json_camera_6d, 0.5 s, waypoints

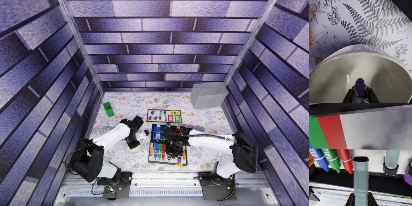R 94 327 785, -25 72 65, 95 29 4, 16. L -141 282 833, -2 67 74, 51 64 -57, 21. Camera 886, 0 -65 -76
{"right": {"position": [0.094, 0.327, 0.785], "rotation": [0.161, -0.629, 0.761, 0.955, 0.295, 0.042], "gripper": 0.016}, "left": {"position": [-0.141, 0.282, 0.833], "rotation": [0.857, -0.373, 0.355, 0.515, 0.644, -0.566], "gripper": 0.021}}

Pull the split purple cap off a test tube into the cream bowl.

{"right": {"position": [0.094, 0.327, 0.785], "rotation": [0.161, -0.627, 0.762, 0.955, 0.295, 0.041], "gripper": 0.000}, "left": {"position": [-0.136, 0.288, 0.846], "rotation": [0.852, -0.399, 0.340, 0.524, 0.650, -0.551], "gripper": 0.034}}
